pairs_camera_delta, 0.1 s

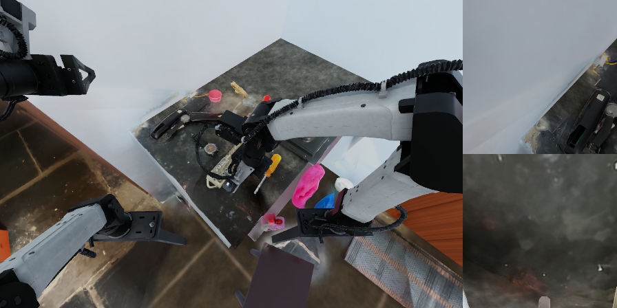R 55 56 565, -3 50 87, -78 -56 29, 3. L -355 -175 378, -1 -46 89, 100 2 2, 94. Camera 565, 1 -50 -87

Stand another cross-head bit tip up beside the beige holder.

R: position x=+1 y=+7 z=+14 rotation rx=-0.5 ry=+1.2 rz=-0.8 grip=-3 | L: position x=+0 y=+0 z=+0 rotation rx=+0.1 ry=+0.0 rz=+0.0
